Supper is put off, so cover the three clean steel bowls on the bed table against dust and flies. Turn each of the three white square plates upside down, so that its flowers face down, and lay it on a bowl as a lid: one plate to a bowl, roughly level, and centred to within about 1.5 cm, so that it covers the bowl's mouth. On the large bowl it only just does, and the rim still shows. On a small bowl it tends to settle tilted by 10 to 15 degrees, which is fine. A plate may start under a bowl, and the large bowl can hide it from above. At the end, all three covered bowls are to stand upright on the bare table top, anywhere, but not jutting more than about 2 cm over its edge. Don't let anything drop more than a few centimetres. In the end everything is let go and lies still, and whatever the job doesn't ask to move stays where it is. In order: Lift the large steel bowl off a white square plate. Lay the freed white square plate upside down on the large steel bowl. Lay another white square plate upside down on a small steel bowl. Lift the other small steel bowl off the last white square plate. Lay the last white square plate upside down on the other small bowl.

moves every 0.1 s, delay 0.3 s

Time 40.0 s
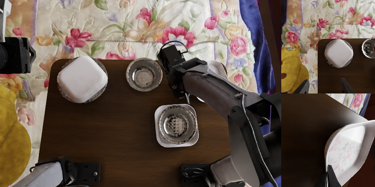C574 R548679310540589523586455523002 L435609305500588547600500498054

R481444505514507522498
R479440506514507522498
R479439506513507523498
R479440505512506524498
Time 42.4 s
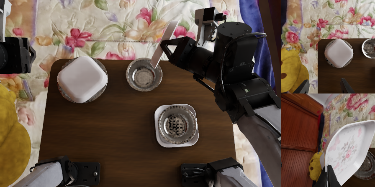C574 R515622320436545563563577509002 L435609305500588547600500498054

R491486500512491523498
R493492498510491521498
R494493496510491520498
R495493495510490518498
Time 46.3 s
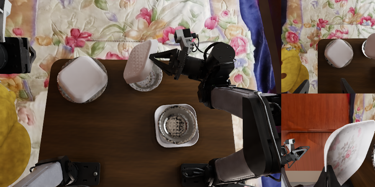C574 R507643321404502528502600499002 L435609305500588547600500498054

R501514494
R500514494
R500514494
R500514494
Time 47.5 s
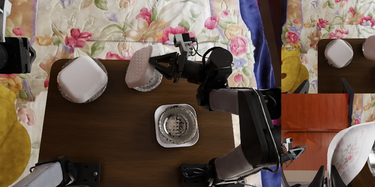C574 R507646319404502528502600499013 L435609305500588547600500498054

R507517496496500492509
R510519493494499489506
R514519493495499487510
R517520494495500485507
R517522496495500484511
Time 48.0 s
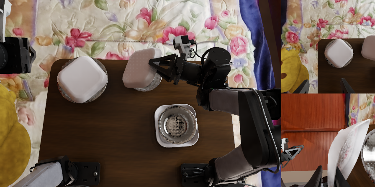C574 R508651318404507527507600497022 L435609305500588547600500498054

R516524496494500482507
R515525497494501480512
R514525497494501479508
R512527497494501479505
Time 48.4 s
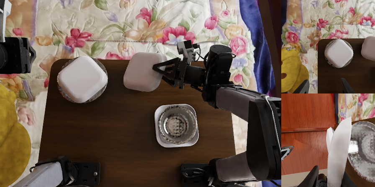C574 R512658316406521526520598493035 L435609305500588547600500498054

R512529498494501479500
R511523497492501478509
R510518497490501476508
R508514496489500475513
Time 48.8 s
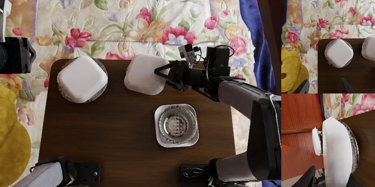C574 R515667316412539525538592489045 L435609305500588547600500498054

R507510495489500474509
R503504498493501483505
R498497502496501492500
R495495503498501497500
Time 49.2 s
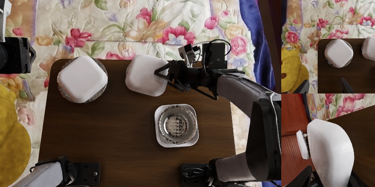C574 R517672316422558523556581484059 L435609305500588547600500498054

R492493505
R493494505
R495494505
R503495504499501499500
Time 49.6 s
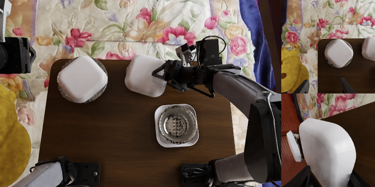C574 R516674316428566520564575482061 L435609305500588547600500498054

R508496502
R517495497499499500500
R526494491
R528482488497499500500
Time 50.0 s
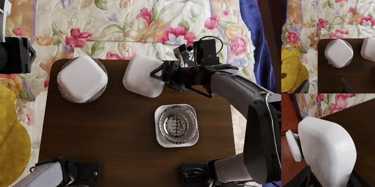C574 R515674315428566520564575482061 L435609305500588547600500498054

R523468486497498501500
R513449486497497502500
R509434491499497502500
R504447491498497502500
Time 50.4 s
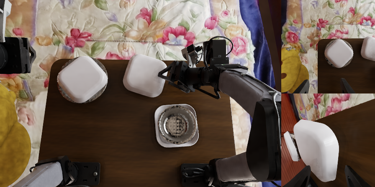C574 R523675314429568520565573481061 L435609305500588547600500498054

R502467487496498502500
R500486484493499502500
R500491486493500502500
R500490490495500502500
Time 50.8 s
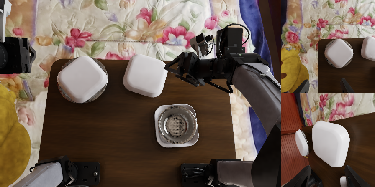C574 R526660316429567523566574487061 L435609305500588547600500498054

R500490492496500502500
R500489494498500502500
R500490496
R500492498
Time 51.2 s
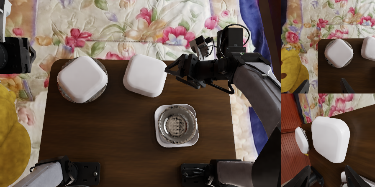C574 R526660313429568519566574483061 L435609305500588547600500498054

R500496499
hold
hold
hold
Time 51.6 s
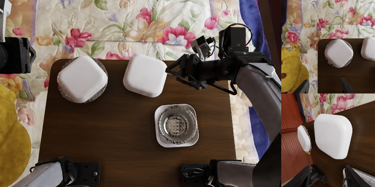C574 R526657312428567518565574483061 L435609305500588547600500498054

hold
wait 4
R505503495501493497474
R510506488501486493474
R515508481501480491486
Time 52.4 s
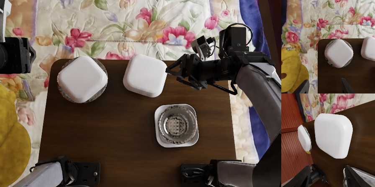C574 R526657312428567518564574483061 L435609305500588547600500498054

R518514475499477489500
R521518468498475487500
R522519465497474486500
R523517464497473486500
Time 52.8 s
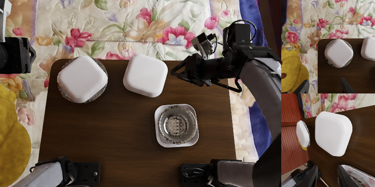C574 R528656311429569514569572495036 L435609305500588547600500498054

R525516464497473486500
R525515465496473487500
R525514465496472487500
R524514468495472487500
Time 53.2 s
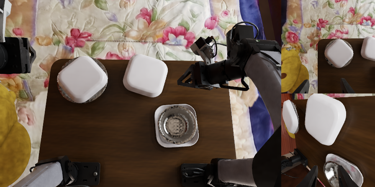C574 R534658304435576501576564514036 L435609305500588547600500498054

R522513469495473488500
R518511474494479490500
R515511476494480491500
R513511479493482492500
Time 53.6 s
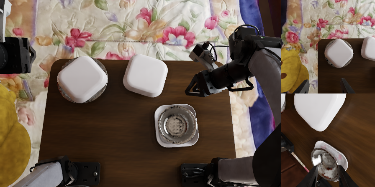C574 R540661297445583489576555534036 L435609305500588547600500498054

R512511480493482492500
R509512481493482492500
R507512481493482492500
R504513481493482492500
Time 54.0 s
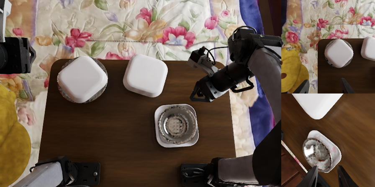C574 R544662294454587482573549548036 L435609305500588547600500498054

R504512482493484493500
R504510484493489494500
R505508485492493495500
R504507485492496496500
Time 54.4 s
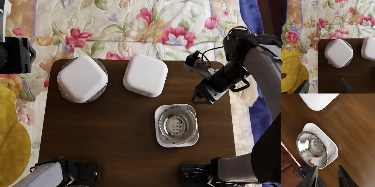C574 R545664292461589477567544559036 L435609305500588547600500498054

R503507486492497496500
R503507486491497496500
R502506486492497497500
R501504488493498498500
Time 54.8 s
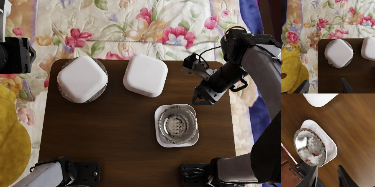C574 R545665292464590476565543563036 L435609305500588547600500498054

R501501492496499499500
R500500494
R500501496
R499501497
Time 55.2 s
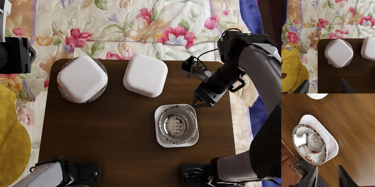C574 R546667290468590470564544563036 L435609305500588547600500498054

R499501498
hold
hold
hold
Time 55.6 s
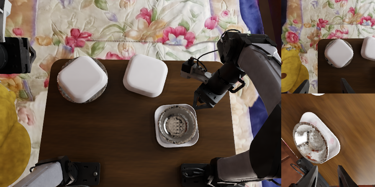C574 R546667289468589468564545562036 L435609305500588547600500498054

R494513496
R488525491
R486529492
R487527502505503501500
R490521511507504501492
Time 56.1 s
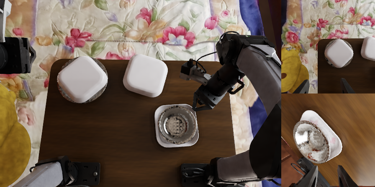C574 R545668286468588465564547561036 L435609305500588547600500498054

R490519513507505501492
R491515513507504502494
R491512512506504502500
R493508513506504502500
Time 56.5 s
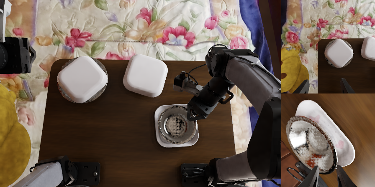C574 R543676280470588462563548561031 L435609305500588547600500498054

R494505513506504502500
R494503512505504502490
R495502511505504502490
R495502511504504502495
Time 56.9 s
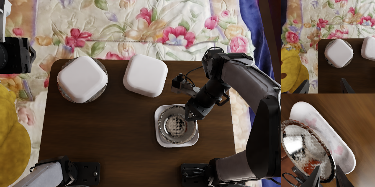C574 R542679281470588463563547562027 L435609305500588547600500498054

R495501510504503503500
R495501509504503502500
R497500507503502502500
R498500504502501501492
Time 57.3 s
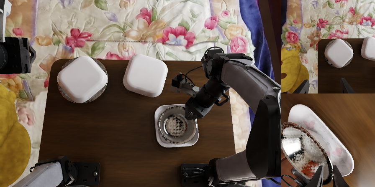C574 R541680281470589465564546562018 L435609305500588547600500498054

R499500502501501500492
R500499501500500500495
hold
hold
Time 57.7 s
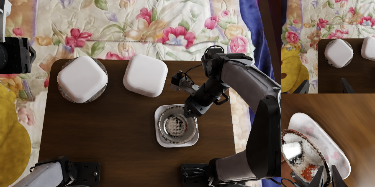C574 R540680283467589468564546562013 L435609305500588547600500498054

hold
R501500500500500500487
R501499501500500500487
R501500500500500500488
R501499500
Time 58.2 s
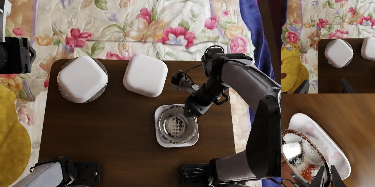C574 R540680283467589468564546561012 L435609305500588547600500498054

R501500500
R500490500
R500481500
R490467499499498499490
R479454498497496498490
R467457493497495498490
R461466486495496498490
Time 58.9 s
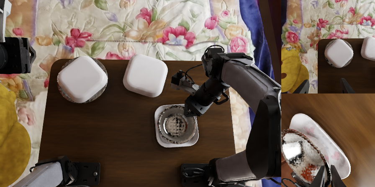C574 R540679284467589468564546561012 L435609305500588547600500498054

R460475481494498498490
R473481486495501499490
R472487489497502500490
R468493489498501500490
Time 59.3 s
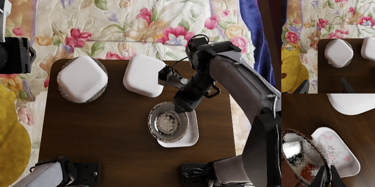C574 R529670284472590465559544567012 L435609305500588547600500498054

R460496488498499500490
R466496493
R467504498501500502490
R468512500502500502490
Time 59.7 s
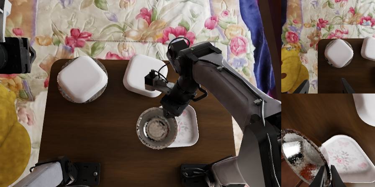C574 R520668279475589461558546568012 L435609305500588547600500498054

R465516498502498502490
R470513498502498502490
R477513500502499503490
R481513502502500503490
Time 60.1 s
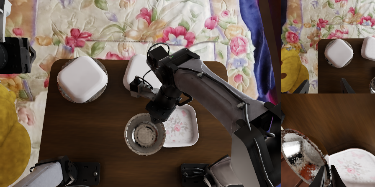C574 R510669275477588460555546570012 L435609305500588547600500498054

R483514500502499503490
R485515498
R487513497501498502490
R491511498
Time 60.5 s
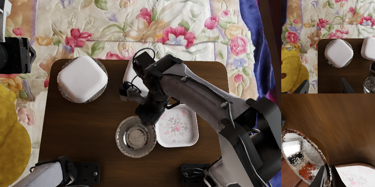C574 R504672275477589460552546572012 L435609305500588547600500498054

R493510498
R495511498500499501490
R495513497500498501490
R495514497500497501490
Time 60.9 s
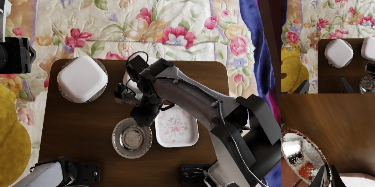C574 R501676274477589461549545575012 L435609305500588547600500498054

R496511497
R497508498
R498505499
R498505498
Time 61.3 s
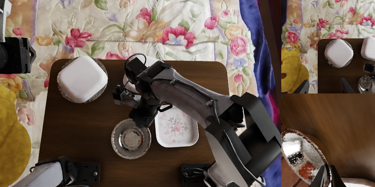C574 R500678274477589461548545575012 L435609305500588547600500499054

R498505498
R498505498
R499504498
R499502499
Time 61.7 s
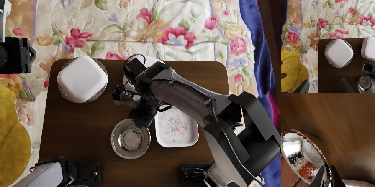C574 R499679274477589461548545576012 L435609305500588547600500499054

hold
hold
hold
hold
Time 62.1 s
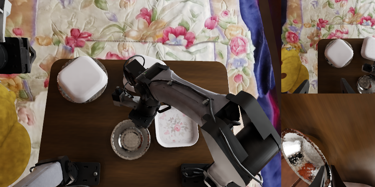C574 R499680273477589461547545576012 L435609305500588547600500499054

hold
R500500500500500500524
R500500500500500500524
R500500500500500500520
hold
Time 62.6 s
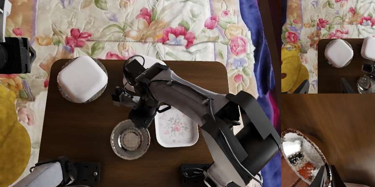C574 R499680273477589461547545576013 L435609305500588547600500499054

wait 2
R503492504
R505484507
R510476511499505499500
R514468514497510499500
R526468515496517499500
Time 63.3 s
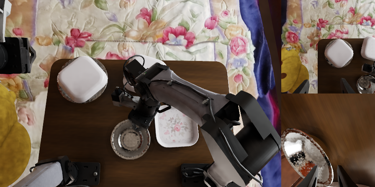C574 R499680273477589461546546576035 L435609305500588547600500499054

R535469511495521499500
R543473506495522500500
R547480499495521499500
R544486494494518498500
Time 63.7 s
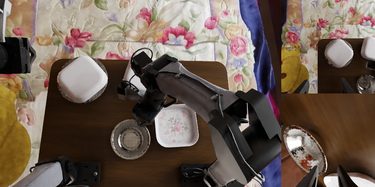C574 R503675278474588461553547570035 L435609305500588547600500499054

R543489493495516498500
R543489493496515499500
R544490492497514499500
R545490491498514499500
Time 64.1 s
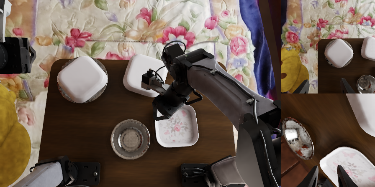C574 R517671280465587465567549555035 L435609305500588547600500499054

R546491490499513499500
R545493489499512499500
R545494488499513498500
R541495486499512498500
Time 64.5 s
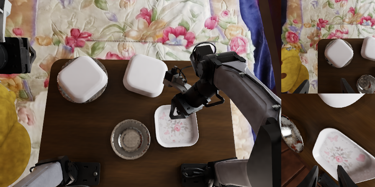C574 R530670281459586470576551541035 L435609305500588547600500499054

R537495486499511497500
R527495486499506497500
R522496486499506498500
R519497486499507498500
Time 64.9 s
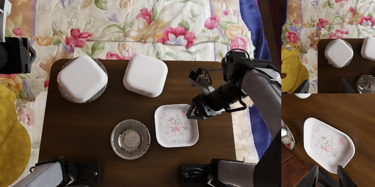C574 R543670281453585478581552527035 L435609305500588547600500499054

R519497486499508498500
R516497488500507498500
R514497489500506498500
R510497490500504498500
